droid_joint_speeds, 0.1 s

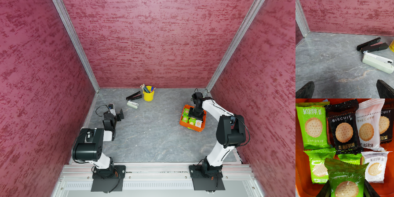R joints 4 103 76 -56 4 27, 355 -295 82, 12 -7 -99, -40 -91 2, 41. L joints 0 89 21 52 -2 -4, 397 315 115, 96 5 -28, 7 -100 5, 92. Camera -131 74 893, 64 -1 -77, -1 -100 1

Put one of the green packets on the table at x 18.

[0.00, 0.00, 0.26, -0.21, 0.00, 0.00, 0.58, 0.00, 0.00, 0.00, 0.00, 0.00, 0.00, 0.00]
